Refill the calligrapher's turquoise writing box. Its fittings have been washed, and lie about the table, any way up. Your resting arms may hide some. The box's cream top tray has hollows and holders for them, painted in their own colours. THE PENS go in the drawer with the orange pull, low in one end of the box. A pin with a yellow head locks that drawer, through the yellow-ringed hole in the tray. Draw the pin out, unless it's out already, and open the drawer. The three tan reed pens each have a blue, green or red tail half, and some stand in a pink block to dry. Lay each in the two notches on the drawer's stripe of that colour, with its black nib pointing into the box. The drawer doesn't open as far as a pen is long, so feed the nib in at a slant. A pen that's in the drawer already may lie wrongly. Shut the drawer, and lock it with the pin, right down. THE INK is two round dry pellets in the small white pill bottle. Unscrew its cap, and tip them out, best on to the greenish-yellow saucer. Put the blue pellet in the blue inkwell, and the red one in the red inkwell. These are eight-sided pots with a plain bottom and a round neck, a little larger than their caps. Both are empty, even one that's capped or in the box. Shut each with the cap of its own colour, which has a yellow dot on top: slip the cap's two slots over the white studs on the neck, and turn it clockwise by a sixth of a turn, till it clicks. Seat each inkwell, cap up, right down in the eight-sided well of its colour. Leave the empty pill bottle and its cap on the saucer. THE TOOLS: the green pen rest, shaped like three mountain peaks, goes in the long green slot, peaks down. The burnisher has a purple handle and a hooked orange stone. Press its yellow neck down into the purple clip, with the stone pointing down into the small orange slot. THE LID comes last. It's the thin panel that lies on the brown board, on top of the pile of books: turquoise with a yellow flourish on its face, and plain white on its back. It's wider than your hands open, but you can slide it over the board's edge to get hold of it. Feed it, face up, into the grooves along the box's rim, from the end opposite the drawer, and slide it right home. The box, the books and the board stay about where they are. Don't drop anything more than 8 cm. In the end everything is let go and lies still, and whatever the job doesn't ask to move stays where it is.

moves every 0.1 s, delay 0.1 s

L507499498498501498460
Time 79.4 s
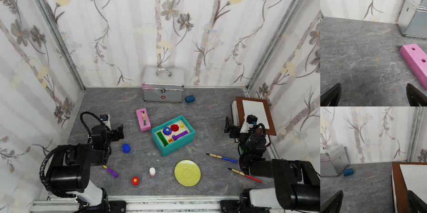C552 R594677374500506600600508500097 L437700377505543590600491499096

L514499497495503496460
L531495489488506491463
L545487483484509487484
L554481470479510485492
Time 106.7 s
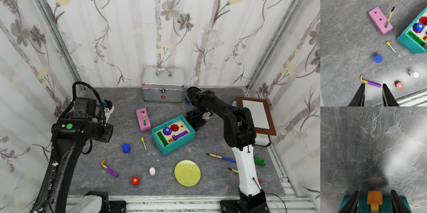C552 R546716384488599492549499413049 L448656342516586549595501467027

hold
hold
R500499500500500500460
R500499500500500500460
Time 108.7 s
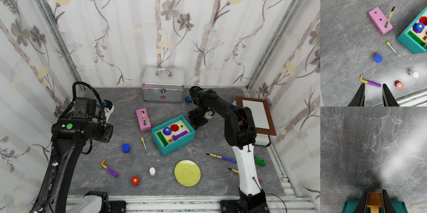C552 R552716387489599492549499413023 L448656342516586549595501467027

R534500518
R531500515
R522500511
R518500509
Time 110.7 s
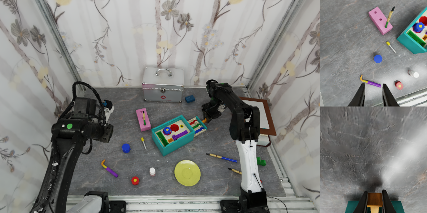C552 R569716397488599492549499413023 L448656342516586549595501467027

R502500500
hold
hold
hold
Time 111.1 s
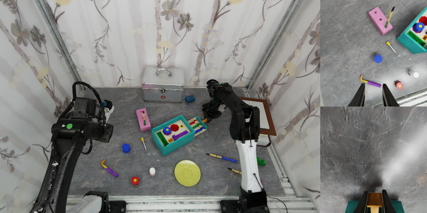C552 R570716398488599492549499413023 L448656342516586549595501467027

hold
R501500499500500499516
R500500499500500499516
R500500499500500500514
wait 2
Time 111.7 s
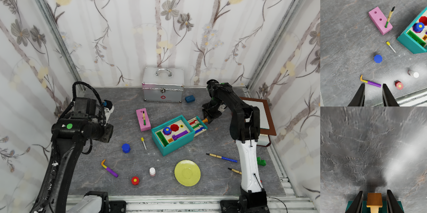C552 R570716398488599492549499413037 L448656342516586549595501467027

hold
R500497499
R500494499
R502483499
R503473499500499499500
R508458492500498496500
R512449482500496493500
R521443459498494487500
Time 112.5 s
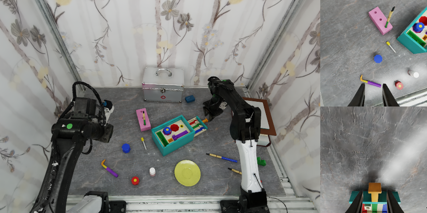C552 R571710397490599491550497414037 L448656342516586549595501467027

R527432445499491482500
R533430432499489478500
R537434429500488476500
R540452426499491478500
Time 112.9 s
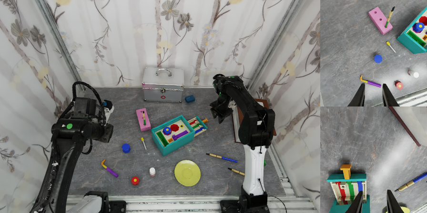C552 R580690378507599489555487418037 L448656342516586549595501467027

R545465426499496480500
R552486430501511487500
R557501436505523493500
R557518439509538499500
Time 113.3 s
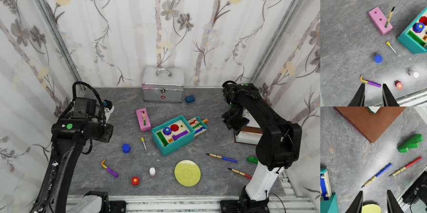C552 R597685349518597483545477414037 L448656342516586549595501467027

R551529443514546502500
R535538445517551504500
R524544447519553506500
R511543457519548505500
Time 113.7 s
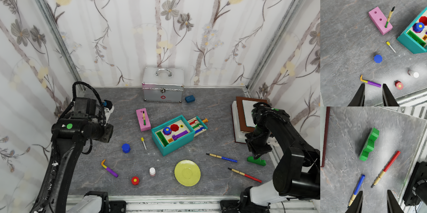C552 R610696327507598484501484401037 L448656342516586549595501467027

R505540466518543504500
R501529484516532502500
R500520494513523501500
R502510504510513499500
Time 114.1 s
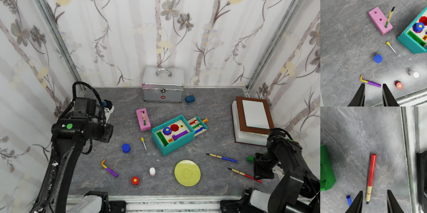C552 R610707314498600494464494407037 L448656342516586549595501467027

R502504507507507499500
R502501507505504499500
R502500505504503499500
R501500504503502499500
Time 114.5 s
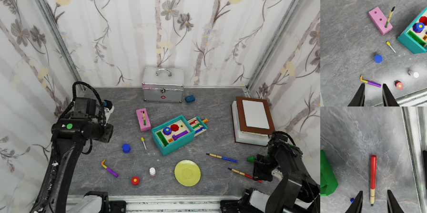C552 R611708315498600498460497408037 L448656342516586549595501467027

R501500503502502499500
R500500502
hold
hold
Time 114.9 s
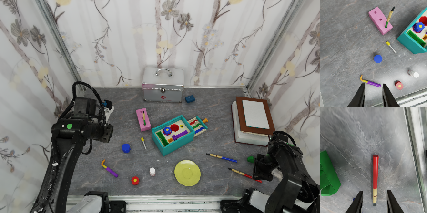C552 R611708316499600500458499409037 L448656342516586549595501467027

hold
R503511499501500500500
R506522498501501499500
R505527498
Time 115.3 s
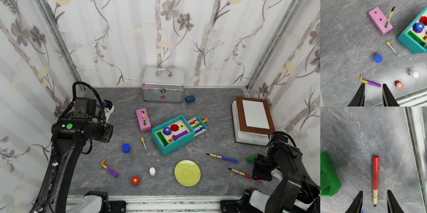C552 R611711315499600500457500410037 L448656342516586549595501467027

R504526501
R504519505501498499500
R504514505
R504508505
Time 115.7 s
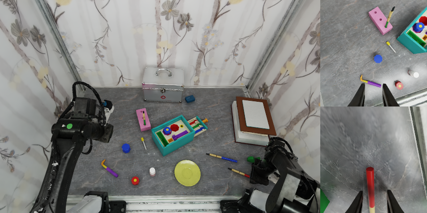C552 R611718314498600500456499410037 L448656342516586549595501467027

R503504503
R502502502
R501502501
R501502501
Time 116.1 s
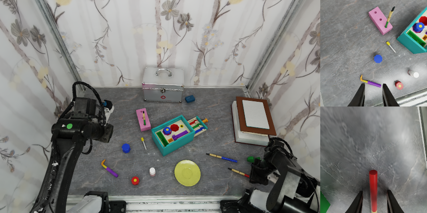C552 R612718315499600500456500410037 L448656342516586549595501467027

R502502501
R501502501
R501502501
hold
hold
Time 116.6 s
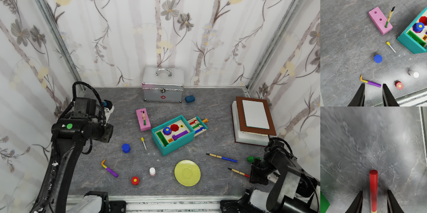C552 R612718315499600500457500410037 L448656342516586549595501467027

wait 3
R501502500499499500463
R501502500499499500463
R503500504501499499483
R504498506502499498491
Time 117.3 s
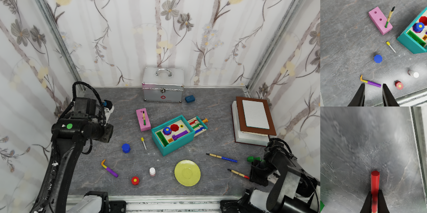C552 R611718313497600498457497410010 L448656342516586549595501467027

R504498506502499498491
R504498506502499498491
R505498506502500498491
R505498506502500498491
R505498506502500498491
R505498506502500498491
R503498504
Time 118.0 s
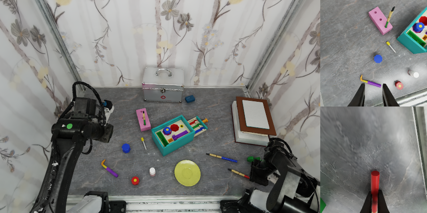C552 R612718315499600500457500410010 L448656342516586549595501467027

hold
R500499498
R500499497
R500499497
R499499497
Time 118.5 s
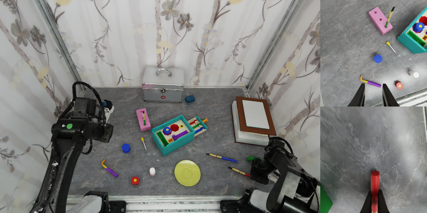C552 R612718316500600502457501410010 L448656342516586549595501467027

R498500497
R498500496
R499500497
R499500498
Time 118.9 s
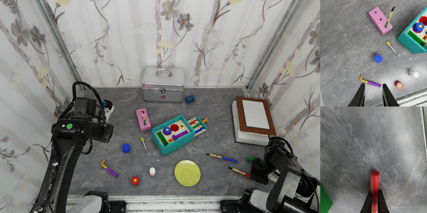C552 R612718315499600500457500410010 L448656342516586549595501467027

hold
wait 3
R501497500
R501494501
R502484504501498499491
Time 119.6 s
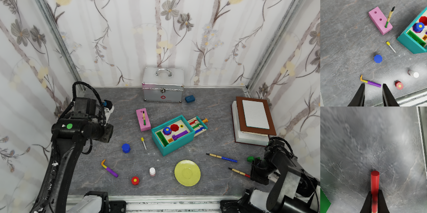C552 R612717315499600499457499410010 L448656342516586549595501467027

R502476506502496498491
R506463519504489494491
R508456529505483491491
R507450546507474486491
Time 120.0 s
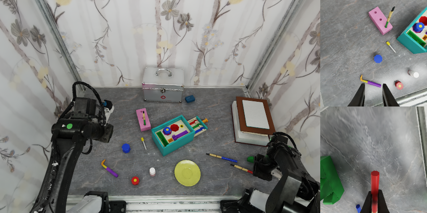C552 R614707321504600504464505407010 L448656342516586549595501467027

R506448556508468483491
R499446561509465480491
R495445564510465479491
R487442562511466478491
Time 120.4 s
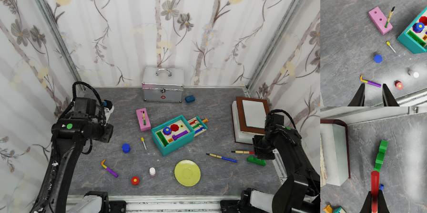C552 R612687344519596523505522403010 L448656342516586549595501467027

R482440562512468478491
R475438558514469479491
R471436555514471479491
R465439552514474482491
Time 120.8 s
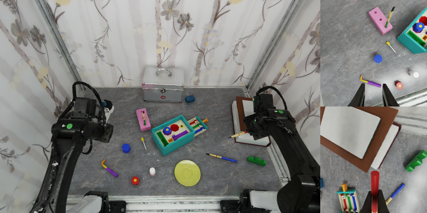C552 R602667362526586544542531415010 L448656342516586549595501467027

R460441551513476484491
R455463553507482491491
R451481555501488497491
R448509557494494503491
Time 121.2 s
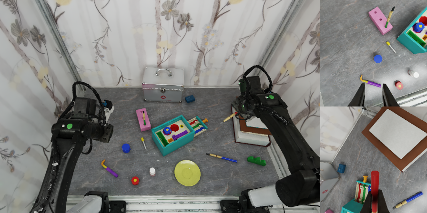C552 R586655379522581554561532427010 L448656342516586549595501467027

R445528556490499508491
R444543548487502510491
R441549541487504512491
R448553528489504511491
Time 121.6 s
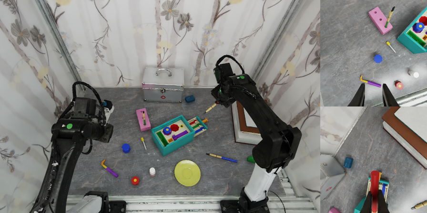C552 R571666395518588544559525424010 L448656342516586549595501467027

R455554519490504510491
R471551509494504508491
R481547508498503507491
R488545506501502505491
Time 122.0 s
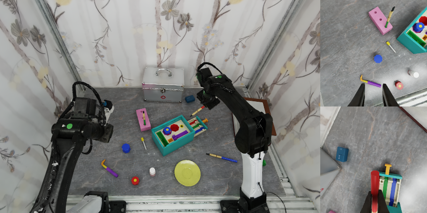C552 R562683398515593533556519419010 L448656342516586549595501467027

R490546508503501505491
R490540510505500505491
R489534511506500505491
R489523512506500505491
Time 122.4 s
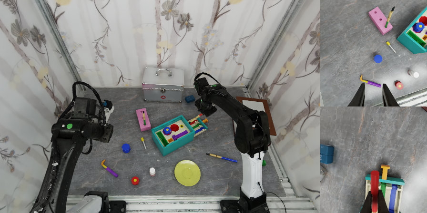C552 R562697397515594530554517418010 L448656342516586549595501467027

R490516511506500504491
R490511509504500504491
R492510506503499503491
R492508504502499503491
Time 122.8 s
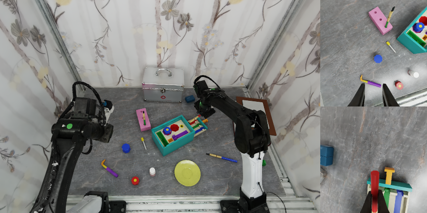C552 R561699399514593534554521418010 L448656342516586549595501467027

R493509503
R493508502
R493508502
R494507502
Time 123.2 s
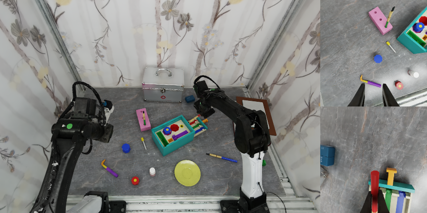C552 R560700399512593535554523419010 L448656342516586549595501467027

R495505501
R497504501
R499503500
hold
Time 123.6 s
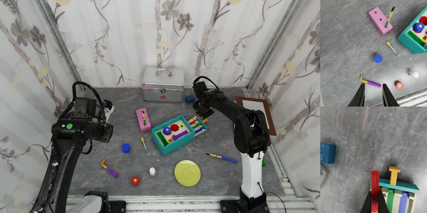C552 R559701400511593535554524419010 L448656342516586549595501467027

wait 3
R500503499
R499507499499500501491
R499510499
R498511499
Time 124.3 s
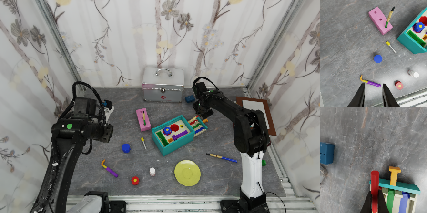C552 R559703400511593534554524419010 L448656342516586549595501467027

R494509497500500501491
R489506496
R486503495
R485501495
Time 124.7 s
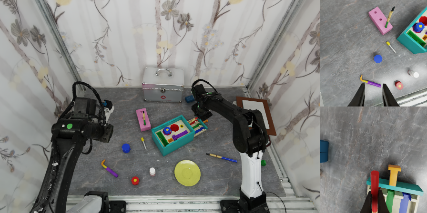C552 R555706398510594534554524419010 L448656342516586549595501467027

R490503495500500502491
R493505495499501502491
R494505496498501503491
R493504496498500504491
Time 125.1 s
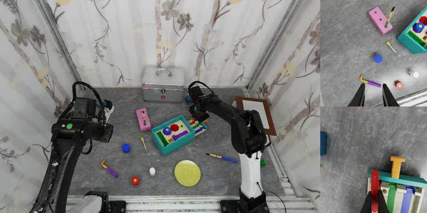C552 R554707397509594533553524419010 L448656342516586549595501467027

R491505496498500504491
R490505495498500505491
R488506494498499506491
R487506494497499506491
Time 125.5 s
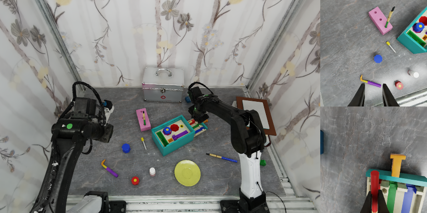C552 R553708396507595532552524418010 L448656342516586549595501467027

R485506493497499506491
R486504494497499506491
R488504494498500506491
R488504494498500506491
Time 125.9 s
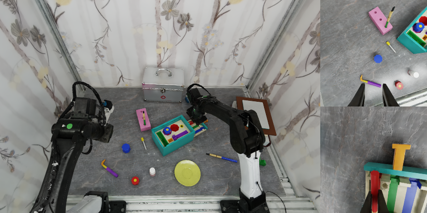C552 R549711394502596529551524418010 L448656342516586549595501467027

R489503495498500505491
R491501496498499504491
R492501497498500505491
R491502496498499505491
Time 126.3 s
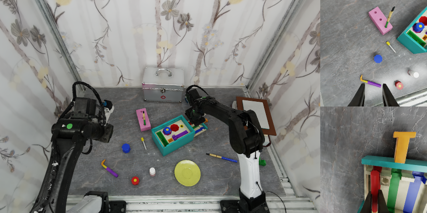C552 R547712393498596527551524417010 L448656342516586549595501467027

R494503497497500506491
R496505499496500507491
R498506500496500508491
R499507501496500508491
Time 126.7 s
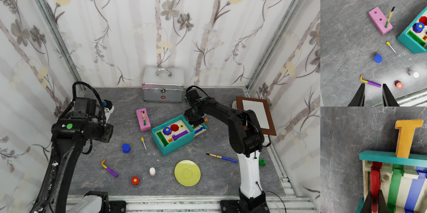C552 R544713391493597524550524417010 L448656342516586549595501467027

R501505502497500508491
R501504503497500508491
R501502502498500506491
R501501502499500504491
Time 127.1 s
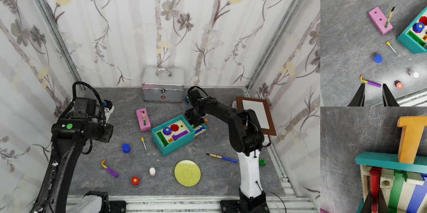C552 R544715392486597521547525416010 L448656342516586549595501467027

hold
R502500501
R502500501
R503500501
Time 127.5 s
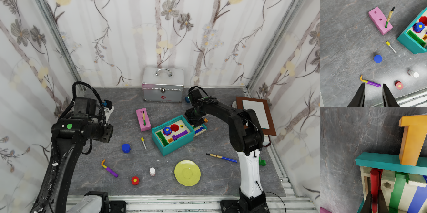C552 R544715392485597521547526416010 L448656342516586549595501467027

R503499501
R502499500
hold
hold
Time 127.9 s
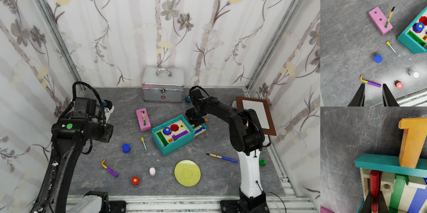C552 R545715392484596521547526415010 L448656342516586549595501467027

hold
R501498500
R501497500
R501497500500500499514
R500497500500500499507
